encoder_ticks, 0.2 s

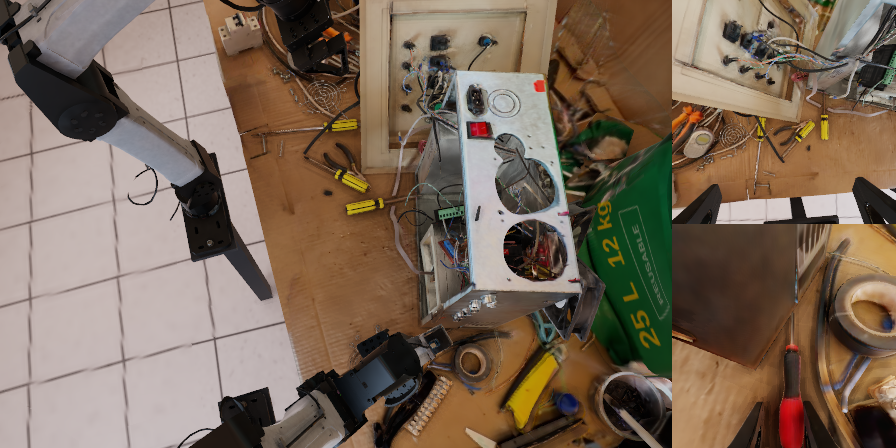R joints 18 84 15 23 0 7, 292 -133 15, 67 22 -71, 22 -97 -9, 29. L joints 12 76 98 -85 7 12, 268 268 320, 47 -2 -88, -3 -100 0, 95. Camera 146 -170 817, 10 34 -94, 96 -28 0
2256,2999,2219,2315,2051,2131,29,2184,2907,3158,1085,2125,2187,95

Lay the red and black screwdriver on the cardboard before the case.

2245,2971,2204,2292,2048,2126,28,2184,2907,3158,1085,2125,2187,95
